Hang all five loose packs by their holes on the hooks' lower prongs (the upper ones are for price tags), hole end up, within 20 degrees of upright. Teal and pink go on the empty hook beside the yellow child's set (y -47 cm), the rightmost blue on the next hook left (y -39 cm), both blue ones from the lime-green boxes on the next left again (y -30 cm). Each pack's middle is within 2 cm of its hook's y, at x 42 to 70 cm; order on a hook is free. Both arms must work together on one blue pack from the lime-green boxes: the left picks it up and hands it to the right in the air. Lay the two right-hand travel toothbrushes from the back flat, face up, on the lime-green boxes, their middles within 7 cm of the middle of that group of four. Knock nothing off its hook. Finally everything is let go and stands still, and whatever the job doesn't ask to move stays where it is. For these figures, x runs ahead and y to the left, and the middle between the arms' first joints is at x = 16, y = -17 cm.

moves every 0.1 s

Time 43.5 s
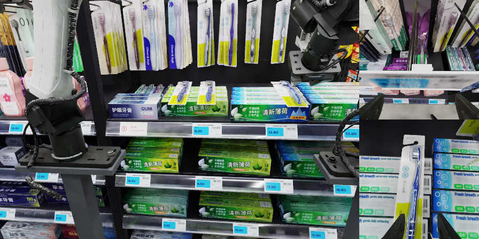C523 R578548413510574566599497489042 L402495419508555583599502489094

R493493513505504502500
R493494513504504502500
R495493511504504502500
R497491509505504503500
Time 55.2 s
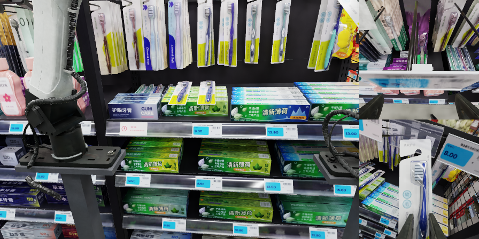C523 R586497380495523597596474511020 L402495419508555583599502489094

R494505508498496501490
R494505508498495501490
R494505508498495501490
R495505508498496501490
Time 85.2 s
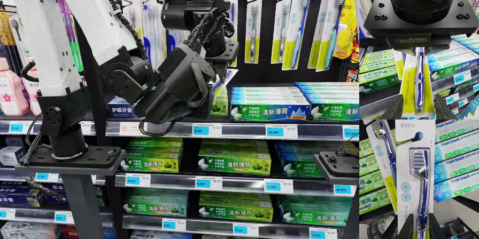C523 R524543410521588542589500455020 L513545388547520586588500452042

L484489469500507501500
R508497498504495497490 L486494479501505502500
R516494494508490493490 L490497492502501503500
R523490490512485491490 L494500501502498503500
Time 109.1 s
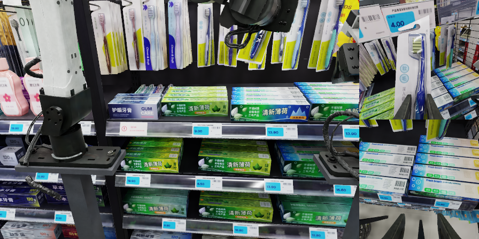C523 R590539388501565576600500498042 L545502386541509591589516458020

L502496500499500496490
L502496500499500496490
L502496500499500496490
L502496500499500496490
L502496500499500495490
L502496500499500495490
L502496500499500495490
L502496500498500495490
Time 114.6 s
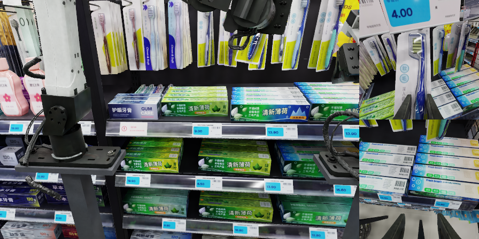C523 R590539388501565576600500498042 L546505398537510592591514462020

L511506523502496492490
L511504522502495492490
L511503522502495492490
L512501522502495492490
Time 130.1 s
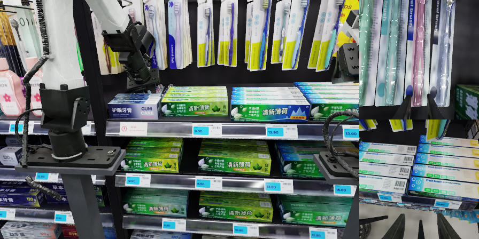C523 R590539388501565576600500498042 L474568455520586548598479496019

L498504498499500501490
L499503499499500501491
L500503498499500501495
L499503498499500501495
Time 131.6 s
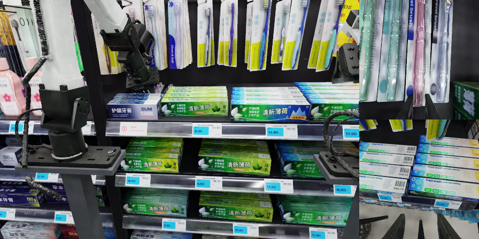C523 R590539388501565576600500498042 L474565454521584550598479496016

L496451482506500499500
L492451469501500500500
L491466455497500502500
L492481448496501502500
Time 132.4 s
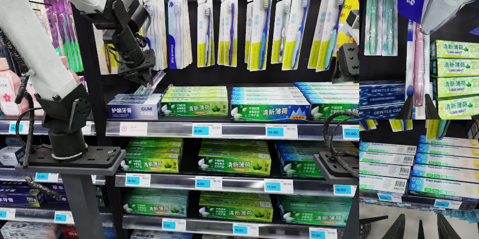C523 R590539388501565576600500498042 L477550433526583550597478487016

L516496471499496501500
L518496475499494501500
L520496477499494502500
L524496483500493501500
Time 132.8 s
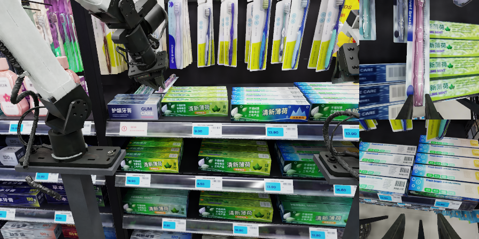C523 R590539388501565576600500498042 L486551424526584547596478485016

L527495492501491501500
L528494498501492501500
L534488502503492499500
L534485503504492498500
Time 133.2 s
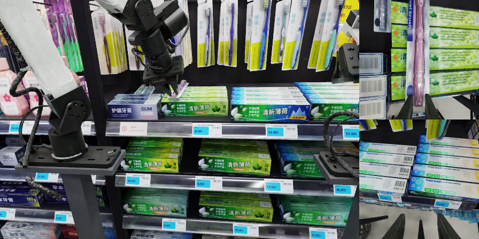C523 R590539388501565576600500498042 L496553420524586545597481486016

L534486502504492498500
L523486505504492498500
L518487506504492498500
L516488506504493498500
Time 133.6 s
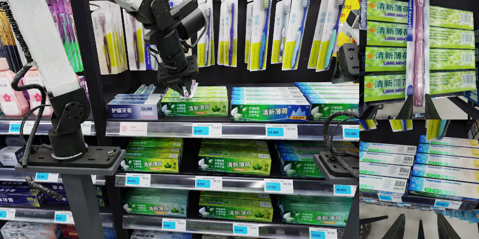C523 R590539388501565576600500498042 L504553419523586545597480488016

L518489505504495499500
L517489505504495499500
L515488506504495498500
L513487506504495498500
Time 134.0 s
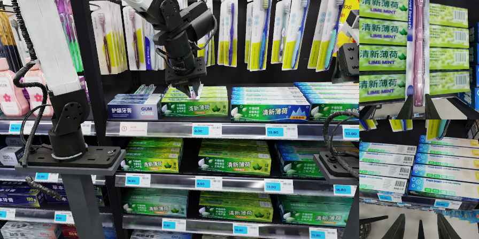C523 R590539388501565576600500498042 L508554418522586545598481489016

L512488506504496498500
L513488506504496498500
L513488505504496499500
L512487506504496498500
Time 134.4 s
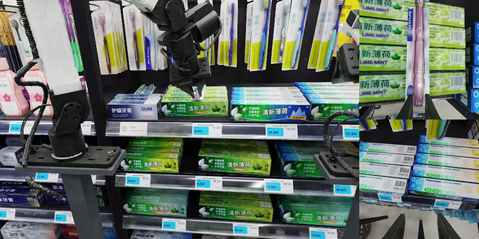C523 R590539388501565576600500498042 L511555418522586545598481490016

L509487506504496498500
L505487506503496499500
L504487506504497499500
L504487506504497499500
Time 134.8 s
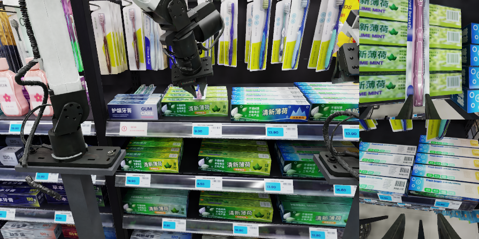C523 R590539388501565576600500498042 L512554418522586545598480490016

L503488505503497499500
L503488505504497499500
L503488505503497499500
L503488505503497499500
L503488505503497499500
L503488505504497499500
L503488505504497499500
L502489505503497499500
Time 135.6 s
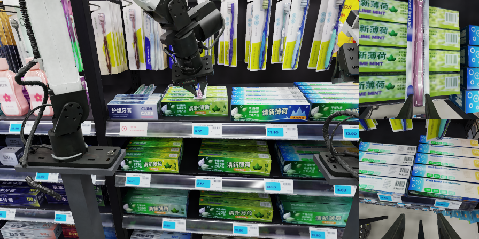C523 R590539388501565576600500498042 L512554418522586546597480490016

L501491504503497500500
L501490504503498500500
L501491504503498500500
L501491504502498500500
L501491504502498500500
L501491504502498500500
L500492503
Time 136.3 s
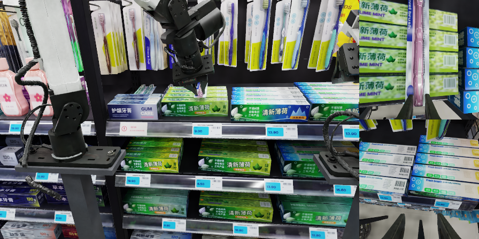C523 R590539388501565576600500498042 L513553419523586547597479491016

L500493503
L500494503
L499495502
L499495502
L499495502
L499495502
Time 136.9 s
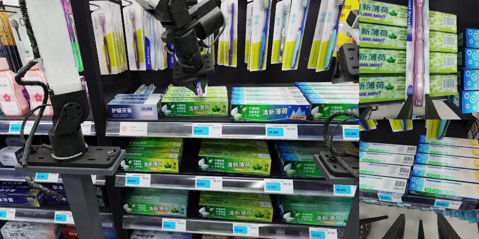C523 R590539388501565576600500498042 L513553419522585547597480491016

L499495502
L500496502
L500497501
hold
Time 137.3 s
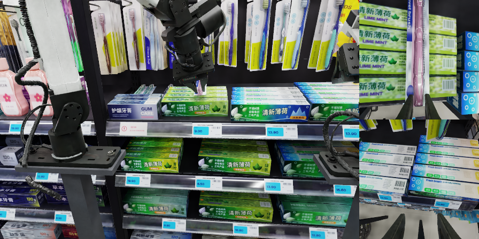C523 R590539388501565576600500498042 L513552420521585548598480492016

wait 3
L501503500
L500508500
L500512500499500500500
L500516500
L500516500
L500513500
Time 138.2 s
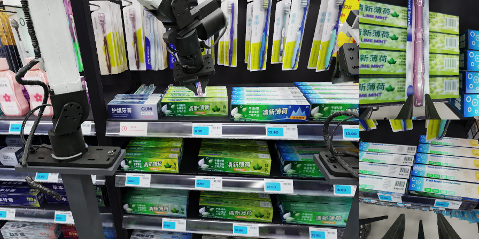C523 R590539388501565576600500498042 L513553420520585548598481492016

L500511499499500499519
L499510499499500499518
L499510499499500499512
L499510499
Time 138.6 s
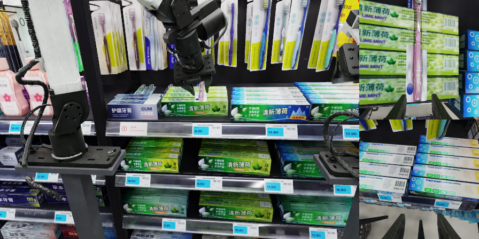C523 R590539388501565576600500498042 L513553420521585548598481492033

L499510499
L499510499
L498499495
L498487491
L491487498498493496495
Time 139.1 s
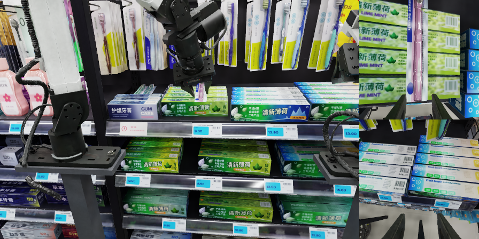C523 R590539388501565576600500498042 L513554419520586548598480493033

L484489505497486492495
L478490513496480488490
L473495516495477487490
L472499517495476486490
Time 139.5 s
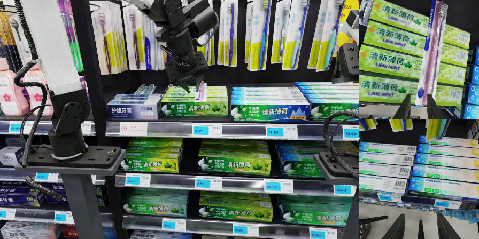C523 R590539388501565576600500498042 L507552423518585549596473512020

L477499516495477484490
L481496518497477482491
L483494519498477480493
L484492520499478480495
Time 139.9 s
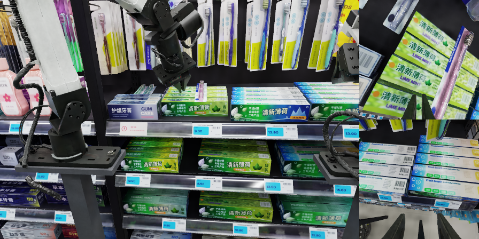C523 R590539388501565576600500498042 L499554429516585551586463536006

L484492521499478479495
L485492522499478479500
L485492522500478479500
L485492522500478479500
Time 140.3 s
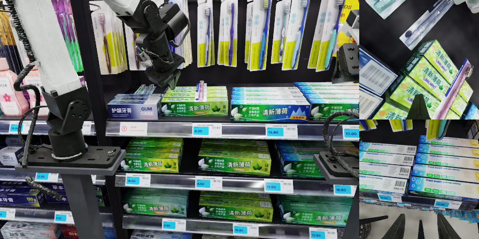C523 R590539388501565576600500498042 L492554435516583554568451555000

L485492523500478479500
L485493523500479480500
L487494520499480481500
L491496514499486485500
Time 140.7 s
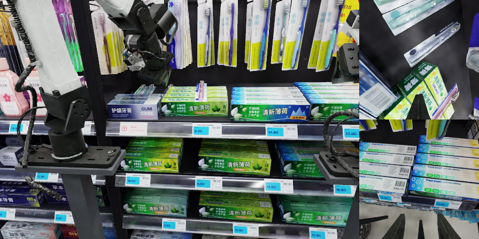C523 R590539388501565576600500498042 L486553442515581557545443569000

L494501510496487487500
L496505507494489489500
L496508507492490490500
L498505506493492491500
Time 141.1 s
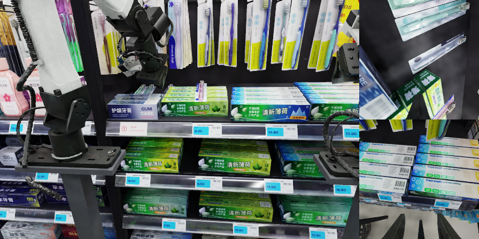C523 R590539388501565576600500498042 L483556444514583555532444577000

L501502505492494492500
L504501503491495493500
L504503501489495494500
L502507496486495495500
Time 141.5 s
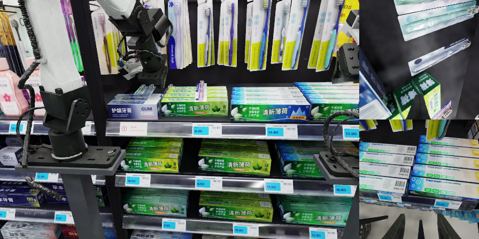C523 R590539388501565576600500498042 L484557446515585550524447582000

L500506495488496496500
L500503495491498497500
L500501495494499498500
L500500496495500498500
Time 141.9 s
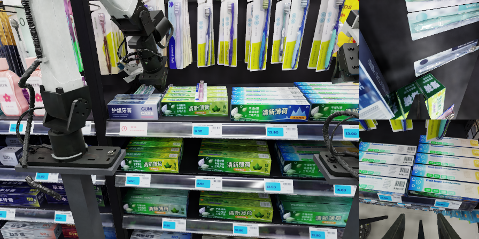C523 R590539388501565576600500498042 L484558445515588546520452585000

L500499497496500498500
L500499498496500499500
L500498498497500499500
L500498498497501499500
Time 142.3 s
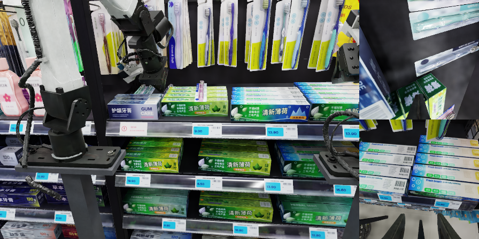C523 R590539388501565576600500498042 L484558445515588546520452586000

L500498498497501499500
L500498498497501499500
L500498498497501499500
L500498498497501499500
L500498498497501499500
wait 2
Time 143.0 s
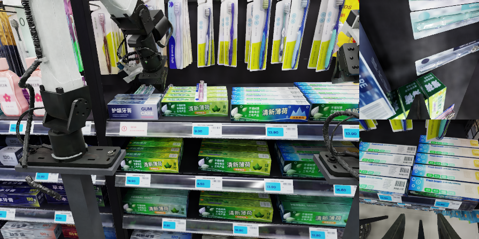C523 R590539388501565576600500498042 L484558445516588544520454586000

hold
hold
hold
hold
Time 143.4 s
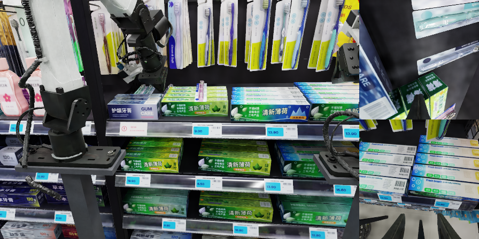C523 R590539388501565576600500498042 L484558444516589543520455587000

hold
L502504504502500500500
L504509506503500500500
L506513509504500499500
L508514512506499499500
L508513513507499499500
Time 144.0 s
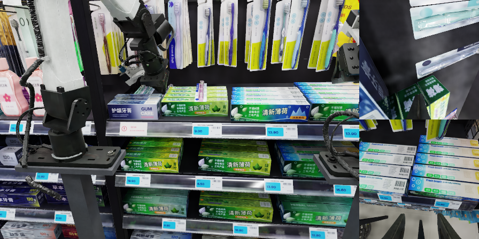C523 R590539388501565576600500498042 L485561446517589543520454587000

L507512511507499499500
L504511510507499499500
L501509506506498500500
L501509506505498501500
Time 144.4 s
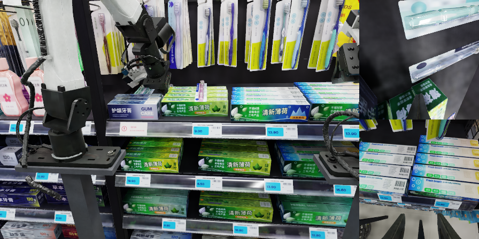C523 R590539388501565576600500498042 L486563449518587546519451585000

L501509507504499501500
L502510509504499501500
L503508510504499500500
L504504509504499500500
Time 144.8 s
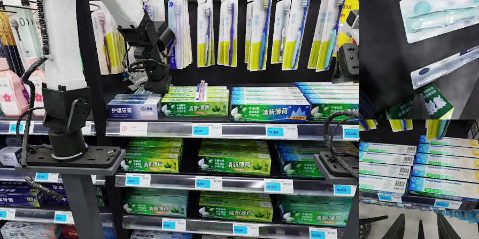C523 R590539388501565576600500498042 L486566449516588545519452586000

L504500508505500499500
L505497507505500499500
L505497507505500499500
L505497507505500499500
L504497507505500499500
L505497507505500499500
L505497507505500499500
L505497507505500499500
L505497507505500499500
L505497507505500499500
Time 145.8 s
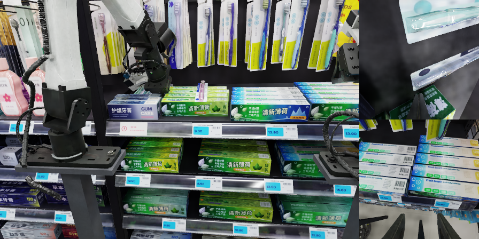C523 R590539388501565576600500498042 L486566450516587546519452586000

L503498507505500499500
L501499505504499500500
L500500502
hold
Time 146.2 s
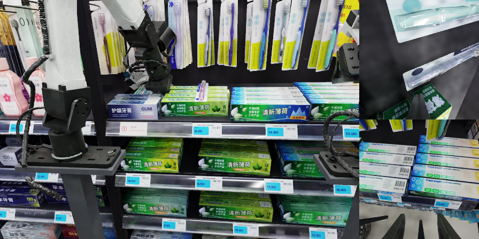C523 R590539388501565576600500498042 L487565452517586548518449584000

L499502500
L499502500
L499502500
hold
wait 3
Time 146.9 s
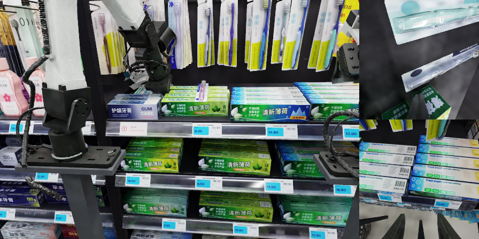C523 R590539388501565576600500498042 L486565452516586549518448584000

L500502498
L500502498
L500502498
L500502497
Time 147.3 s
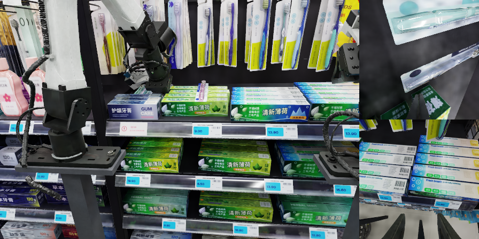C523 R590539388501565576600500498042 L487565452516585550518448583000

L500504497497501500500
L501506497496501500500
L501508497495501500500
L502508497494501500500
L502507498494501500500
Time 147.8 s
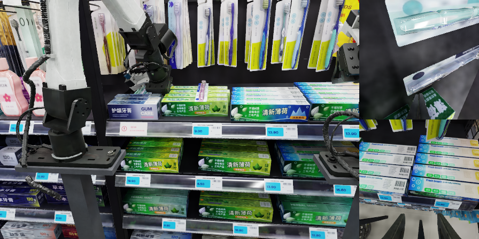C523 R590539388501565576600500498042 L486567452515586549518449584000

L502509497492501500500
L502508497492501500500
L502508496493501500500
L503508496493502500500
